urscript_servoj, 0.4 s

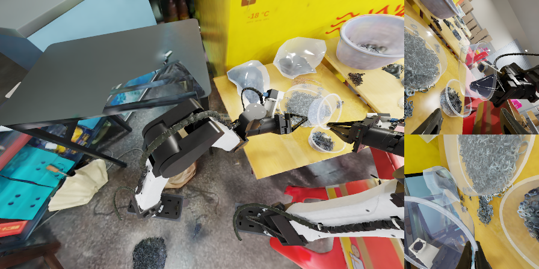R joints -55 114 79 -60 -57 -2, 317 -405 110, 66 52 -55, -46 -29 -84, 6. L joints -50 128 66 61 23 -53, 325 -282 133, 30 -95 -3, -55 -20 81, 65. Camera 44 -36 548, 43 15 -89, 12 -99 -11
servoj([-0.9603, 1.9878, 1.3840, -1.0427, -0.9924, -0.0339]) # right
rq_move(239) # right
servoj([-0.8654, 2.2388, 1.1448, 1.0582, 0.4061, -0.9275]) # left
rq_move(77) # left

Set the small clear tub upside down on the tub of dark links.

servoj([-0.9603, 1.9878, 1.3870, -1.0462, -0.9924, -0.0339]) # right
rq_move(244) # right
servoj([-0.8852, 2.2516, 1.2128, 0.9968, 0.3903, -0.8671]) # left
rq_move(75) # left
